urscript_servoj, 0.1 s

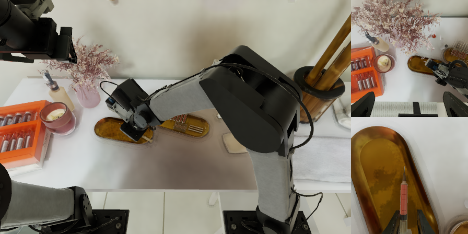R joints 53 116 70 -11 5 -9, 299 147 31, 39 38 -84, 84 -52 15, 24. L joints 12 76 97 -84 5 11, 271 273 320, 47 1 -88, 0 -100 -1, 92. Camera -89 7 573, 62 0 -78, 1 -100 1
servoj([0.9262, 2.0319, 1.2212, -0.1890, 0.0802, -0.1518]) # right
rq_move(188) # right
servoj([0.2164, 1.3262, 1.6982, -1.4623, 0.0938, 0.1927]) # left
rq_move(0) # left

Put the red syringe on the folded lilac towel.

servoj([0.9248, 2.0540, 1.2217, -0.1790, 0.0548, -0.1868]) # right
